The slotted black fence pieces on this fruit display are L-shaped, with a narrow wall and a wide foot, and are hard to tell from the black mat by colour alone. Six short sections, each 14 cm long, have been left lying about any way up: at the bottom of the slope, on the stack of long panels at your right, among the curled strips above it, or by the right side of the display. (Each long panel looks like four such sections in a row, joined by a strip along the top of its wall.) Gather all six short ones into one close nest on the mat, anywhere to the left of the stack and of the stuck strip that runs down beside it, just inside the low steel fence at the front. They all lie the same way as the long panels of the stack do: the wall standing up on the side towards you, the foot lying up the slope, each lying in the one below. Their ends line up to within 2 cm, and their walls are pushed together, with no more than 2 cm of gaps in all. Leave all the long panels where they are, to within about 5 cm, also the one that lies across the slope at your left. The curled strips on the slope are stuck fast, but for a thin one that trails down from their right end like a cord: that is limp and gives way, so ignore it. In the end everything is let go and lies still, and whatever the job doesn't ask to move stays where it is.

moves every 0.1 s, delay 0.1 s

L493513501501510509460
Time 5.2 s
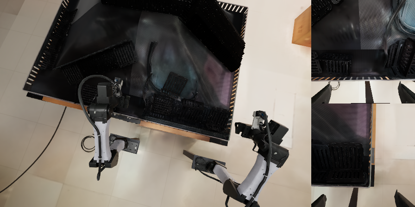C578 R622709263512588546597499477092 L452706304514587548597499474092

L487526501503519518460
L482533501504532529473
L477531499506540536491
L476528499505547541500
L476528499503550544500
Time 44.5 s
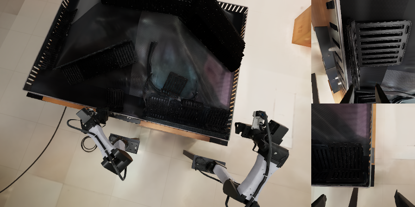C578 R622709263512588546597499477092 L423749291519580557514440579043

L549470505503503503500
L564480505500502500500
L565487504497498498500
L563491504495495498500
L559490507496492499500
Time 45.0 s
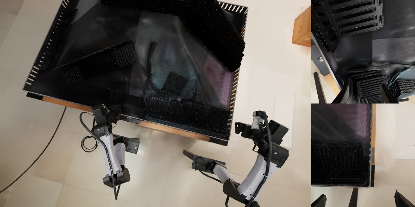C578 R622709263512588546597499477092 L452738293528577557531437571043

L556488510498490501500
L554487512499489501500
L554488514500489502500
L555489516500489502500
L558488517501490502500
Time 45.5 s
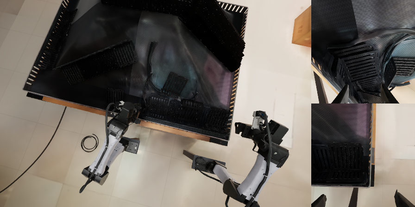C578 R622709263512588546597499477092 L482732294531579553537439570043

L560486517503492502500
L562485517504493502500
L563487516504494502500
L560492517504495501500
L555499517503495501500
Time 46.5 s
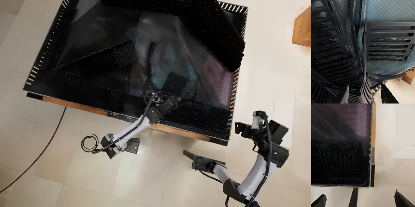C578 R622709263512588546597499477092 L523729304530578555539438568043

L502504504502497501500
L501504504502497501500
L501504504502497501500
L501505503501497502500
L501506501
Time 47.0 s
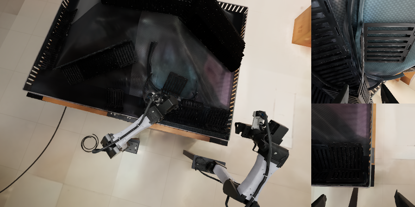C578 R622709263512588546597499477092 L522729306528577557537436567043

L501504499
hold
hold
hold
hold
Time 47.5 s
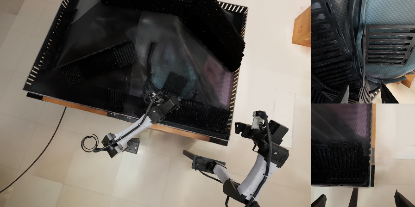C578 R622709263512588546597499477092 L523730306527577557537437568043

L505509505502501499500
L510518511503500498500
L510530515503500500500
L506541515500500504500
L503540516499500505500
L501536516499501505500
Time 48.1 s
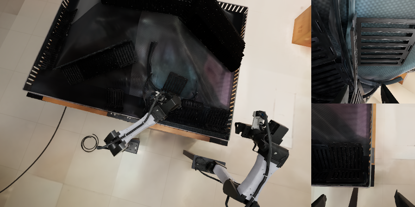C578 R622709263512588546597499477092 L530736311531572562533431564043

L498529515499501504500
L495527513498501505500
L494519507498501504500
L493513502498501504500
L493509500498501503460
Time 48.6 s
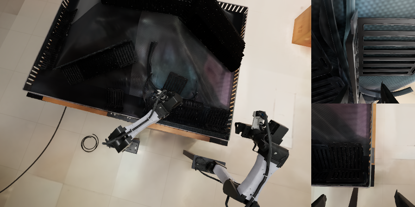C578 R622709263512588546597499477092 L531742315530572562534431564043

L493509501498501502460
L493509501498501502481
L493508501498501502500
L493508501
L493508501
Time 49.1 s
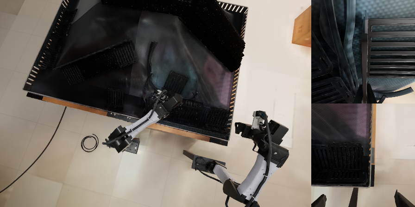C578 R622709263512588546597499477092 L531742315530573562534431564004

L494508501
L494508500
L494508501
L495508501
L495507501
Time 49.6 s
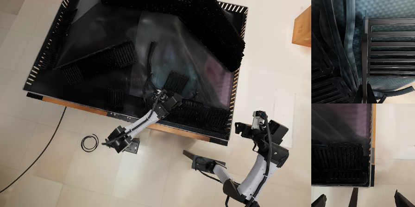C578 R622709263512588546597499477092 L531742315531573561536432563004

L496507501
L496507501
L496507501
L496507501
L496507501
L496507501
L496507501
L496507501
L490499503
L483491504
L473481505
L466470506501497501497
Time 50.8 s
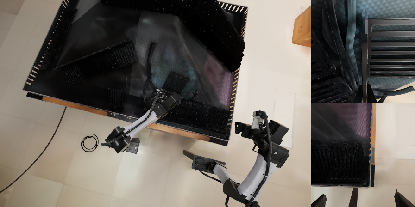C578 R622709263512588546597499477092 L527742315530576558537435566004

L457460499503498499497
L449454491504498497497
L439464483502497495497
L440473480501497492497
R497512494502508507460 L441489476498497491497
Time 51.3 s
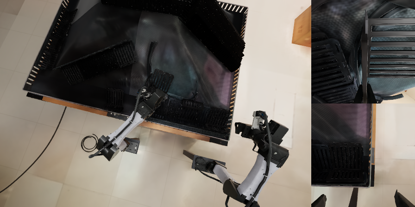C578 R622709263512588546597499477092 L501734313526577558531436570004

R494525488503517515460 L443499475497498490497
R490535482504529527460 L445505475497498490497
R488537480506538535460 L447508475496499489497
R486536482506544541472 L449508475497500490497
R484536484505546545491 L451508476498501490497
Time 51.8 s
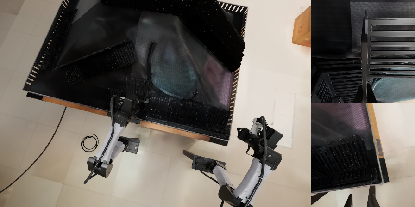C578 R621721257506588546584521450017 L473740306525579555515440579004

R483535487503547547500 L452507477500504491497
R482535488501547549500 L453507479501506493497
R482535492499544547500 L458504482504510495497
R482534496498541544500 L463502485507512497497
R483532505497535538500 L470499490509514499497
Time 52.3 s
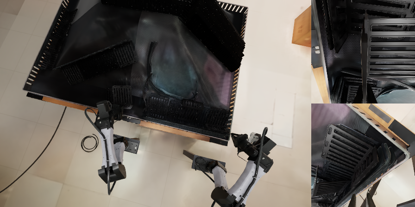C578 R616739251484585550514552416012 L443748295528581551499447585004

R483530510497531534500 L474499493508514500497
R487518508497521524500 L489495499508513501497
R488509503497512516500 L499490505509511503497
R493503502499506509500 L505486507508509503497
R495503501500503506500 L504487506506506501497
